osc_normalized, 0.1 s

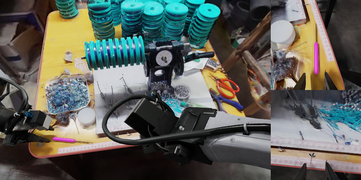R 222 -81 30, 40 7 -91, 18 -98 1, 29. L 236 218 33, -12 -68 -73, -98 17 0, 29. Camera 43 -4 560, 53 -6 -85, -7 -100 2

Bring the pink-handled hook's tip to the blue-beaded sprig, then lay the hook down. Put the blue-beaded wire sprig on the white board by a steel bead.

[0.001, 0.007, -0.015, -0.003, 0.001, 0.003, 0.40, -0.010, -0.016, -0.014, 0.000, 0.005, -0.002, 0.40]
